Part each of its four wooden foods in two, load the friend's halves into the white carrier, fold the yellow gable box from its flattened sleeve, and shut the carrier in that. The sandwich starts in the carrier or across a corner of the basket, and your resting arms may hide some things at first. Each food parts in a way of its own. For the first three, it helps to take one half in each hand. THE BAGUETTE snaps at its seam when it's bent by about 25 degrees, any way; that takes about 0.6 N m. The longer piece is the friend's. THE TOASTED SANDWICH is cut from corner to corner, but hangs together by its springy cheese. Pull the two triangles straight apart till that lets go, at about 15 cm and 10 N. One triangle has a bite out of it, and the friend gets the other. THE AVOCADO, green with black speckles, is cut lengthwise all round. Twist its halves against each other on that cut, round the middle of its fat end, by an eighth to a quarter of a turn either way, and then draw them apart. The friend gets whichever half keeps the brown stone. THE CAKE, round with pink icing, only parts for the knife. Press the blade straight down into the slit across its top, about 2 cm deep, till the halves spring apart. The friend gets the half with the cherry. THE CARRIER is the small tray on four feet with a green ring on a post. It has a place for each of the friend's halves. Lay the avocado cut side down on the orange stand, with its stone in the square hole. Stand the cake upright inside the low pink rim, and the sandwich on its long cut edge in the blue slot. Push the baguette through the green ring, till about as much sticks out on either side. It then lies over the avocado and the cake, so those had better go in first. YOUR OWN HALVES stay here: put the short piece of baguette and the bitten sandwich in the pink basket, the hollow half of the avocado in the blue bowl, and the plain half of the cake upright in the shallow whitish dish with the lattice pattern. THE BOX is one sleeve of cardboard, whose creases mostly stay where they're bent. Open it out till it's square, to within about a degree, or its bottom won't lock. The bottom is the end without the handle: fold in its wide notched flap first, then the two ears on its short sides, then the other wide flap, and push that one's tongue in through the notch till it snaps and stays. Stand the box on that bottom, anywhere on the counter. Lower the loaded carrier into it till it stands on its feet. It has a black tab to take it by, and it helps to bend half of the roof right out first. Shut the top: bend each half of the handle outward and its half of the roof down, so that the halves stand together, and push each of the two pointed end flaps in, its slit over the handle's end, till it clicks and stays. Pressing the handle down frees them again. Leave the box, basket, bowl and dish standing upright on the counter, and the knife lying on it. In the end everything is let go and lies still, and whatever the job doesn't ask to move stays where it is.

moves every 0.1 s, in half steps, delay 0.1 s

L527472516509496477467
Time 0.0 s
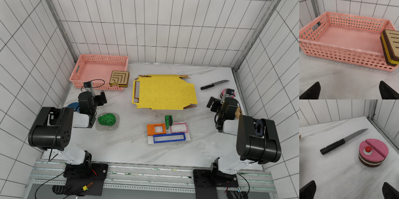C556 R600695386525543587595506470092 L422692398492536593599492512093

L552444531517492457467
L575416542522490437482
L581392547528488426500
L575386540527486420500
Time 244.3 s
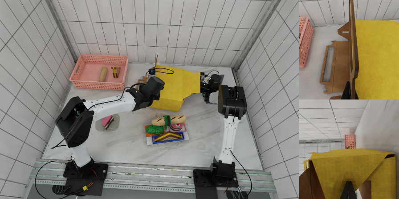C556 R552697426416508554505600494000 L503672392514557581598500483003

R486470495508496500500
R486470495508494500500
R486470495508494500500
R486470495508494500500
R486470495508494500500
R488470495508494500500
R488472495508496500500
R490472495506496500500
R492472494506496500500
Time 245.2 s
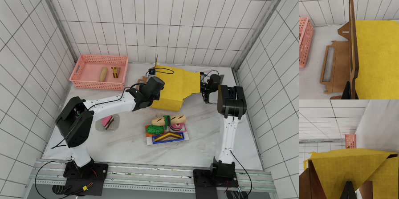C556 R551696426416508553505600494000 L503672392514557581599500483003

R494474494506496500500
R494474494506496500500
R494474494506496500500
R494474494506496500500
R494474494506496500500
R494474494506496500500
R494478496
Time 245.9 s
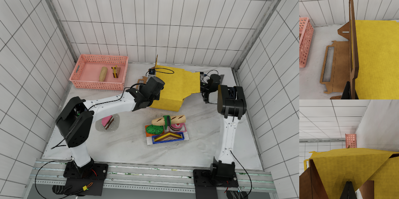C556 R551695426415507553505600495000 L503672392514557581599500483003

R500488498
R504502500
R508508502
R508510502
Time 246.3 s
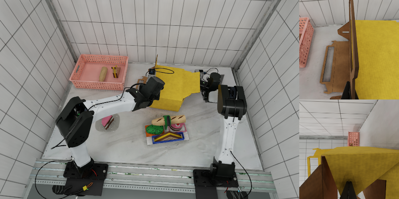C556 R549692425414506551506600499000 L503672392514557581599500483003

R508510502
R508510502
R508510502
R508510502
R533512486496504498500
R556516471494504498500
R570518458494504496500
R587514455494506496500
R591512454494506494500
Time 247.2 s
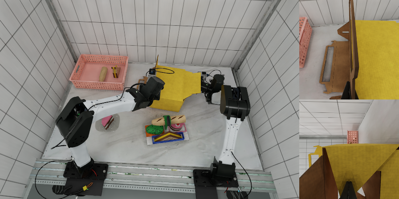C556 R555693421415507551506600497000 L503672392515557581598499482003

R576512457494504494500 L496500500
R571510452490504493500 L496500500
R569510444487506491500
R563512444485506489500
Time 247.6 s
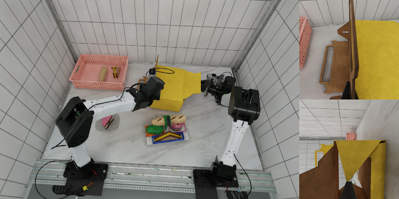C556 R568691415416510554509600497000 L503672392515557581598499482003

R565504442483508485500 L496500500
R560500440479508479500 L496500500
R549504443477506481500 L496500500
R528480440472502476500 L496500500
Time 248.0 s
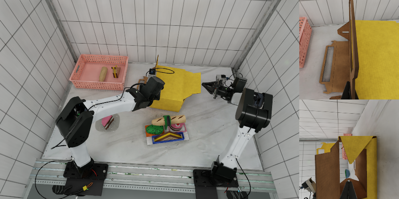C556 R577686408420518557517598493000 L503672392515557581598499482003

R508462433468500472500
R489442425462498468500
R479432419460496466500
R462436428460494466500
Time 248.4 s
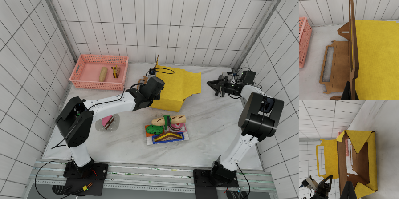C556 R579674401424533556532594487000 L503672392515557581598499482003

R446448437456494471500
R457484451461496480500
R480512461467500490500
R504532470472504496500
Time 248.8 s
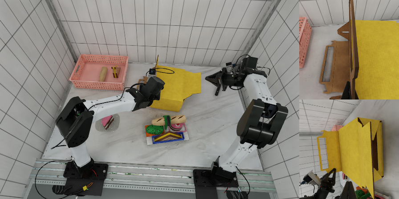C556 R571661396427548549546587482000 L503672392515557581598499482003

R513534479478504497500
R513528485482504499500
R511524489486504499500
R511522489488502499500
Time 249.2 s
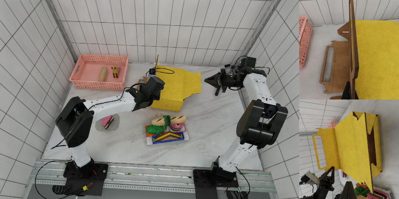C556 R571662394428552547546585477000 L503673391515557581598500482003

R511522491488502499500
R511520491488502501500
R511520491488502501500
R511520491488502501500
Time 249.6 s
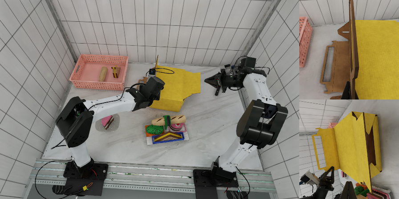C556 R571663394428552546547585476000 L503673391515557581598500482003

R511520491488502501500
R512520493488504501500
R512520493488504501500
R512520493488504501500
R512520493488504501500
R512520493488504501500
R512520493488504501500
R512518493490502501500
R508516496490502501500
R504514498494500500500
R502512500
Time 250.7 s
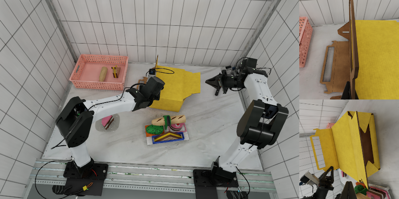C556 R572663393429554546546584473000 L503673391515557581598500482003

R502512502
R502512502
R502512502
R485522509
R467534516
R451540523
R441544524
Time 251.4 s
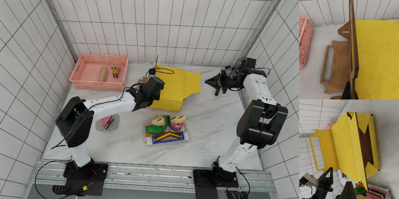C556 R570665393429554546547584472000 L503673391515557581598500482003

R442540528
R448538533498502500500
R479550523498502502500
R509564515
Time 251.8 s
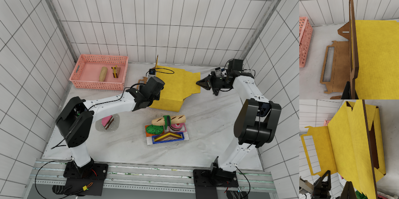C556 R561670396428555544547584472000 L503673391515557581598500482003

R524578505496502504500
R528578498
R516572499
R504568498504494504500
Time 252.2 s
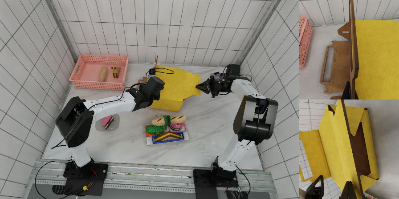C556 R564680397429556544546583469000 L503673391515557581598500482003

R492570500504492504500
R484574501504490504500
R476572501504492506500
R466570502505492510500
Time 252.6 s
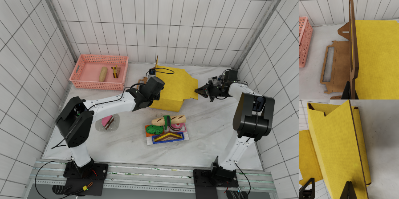C556 R564689397428555543546584470000 L503673391515557581598500482003

R456562503507492514500
R446556505507492518500
R436550504507492520500
R430548504507492522500
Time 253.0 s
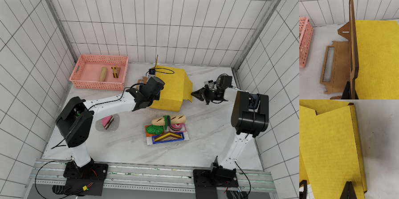C556 R560697398425550543543587474000 L503673392514557581598500482003

R426536504507492522500
R424526505509492523500
R444516501507492518500
R462510498505494514500
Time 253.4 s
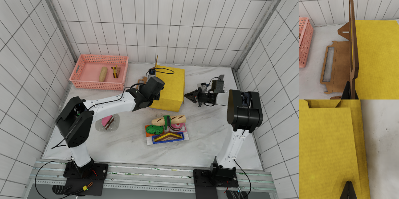C556 R551702399420542543536591479000 L503673392514557581598501483003

R468506502500496508500 L508500500
R464510502500498504500 L514500499
R454512503 L520500497
R448512503 L526500496
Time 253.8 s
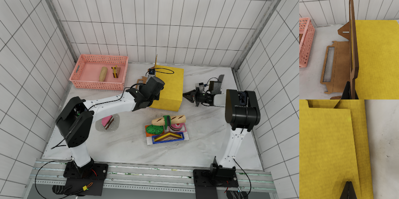C556 R548703400419539544534592480000 L502672392512557582599502484003

R452504503 L532500496498504496498
R460496504502498502500 L536498496498506496498
R464492504 L540498496498506494498
R462488502504496504500 L542498493498508492498
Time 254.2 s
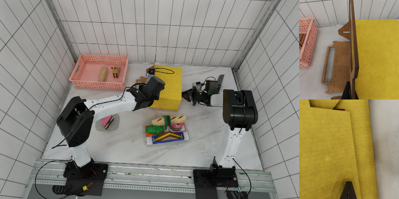C556 R545702402420540545534592480000 L501672392509557582599504486003

R462486500506494504500 L542500493498508492498
R460486500506492504500 L546500493497510490498
R456488499506492504500 L550502493497510490498
R452488499506490504500 L552502493497512490498
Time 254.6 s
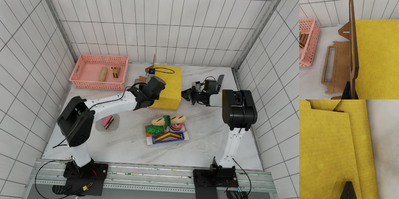C556 R544702403421540546534592479000 L501672392507556582599505488003

R448488497506490504500 L554502491497512490498
R452488495504490506500 L556504491497514488498
R453490493504488506500 L556504491497514488498
R457490491504488506500 L558506490495516488498
